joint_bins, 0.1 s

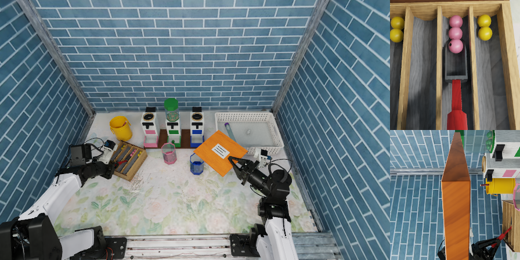R joints -10 35 15 22 -55 90, 249 -205 244, 71 71 1, 2 0 -100, 6. L joints 8 70 40 -25 21 26, 311 293 105, 59 -26 -76, -40 -91 0, 14. Camera -120 -62 867, 64 -1 -77, -1 -100 0

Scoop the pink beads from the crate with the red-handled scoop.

128 128 128 128 128 128 0 126 131 129 130 127 126 0
